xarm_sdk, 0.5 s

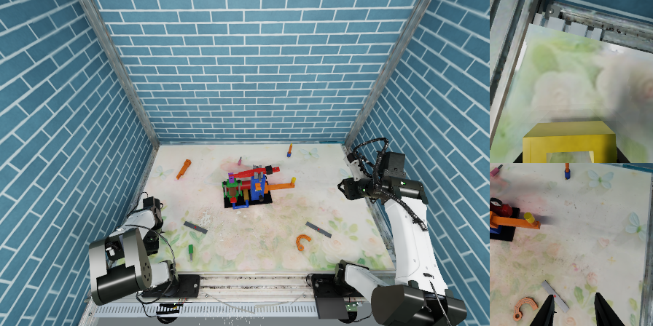R 274 -321 257, 59 15 -79, 23 -97 0, 35. L 132 437 33, -17 46 -87, 95 30 -2, 60. Camera -123 35 861, 64 0 -77, 0 -100 -1
right.set_servo_cartesian([273.5, -321.4, 256.6, -179.7, -37.6, 13.4])
right.set_gripper_position(315)
left.set_servo_cartesian([131.7, 437.2, 33.4, -178.5, -29.0, 106.7])
left.set_gripper_position(541)

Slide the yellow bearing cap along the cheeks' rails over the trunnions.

right.set_servo_cartesian([273.4, -321.4, 256.4, -179.7, -37.6, 13.4])
right.set_gripper_position(313)
left.set_servo_cartesian([205.4, 422.1, 58.3, -187.8, -25.1, 95.7])
left.set_gripper_position(170)
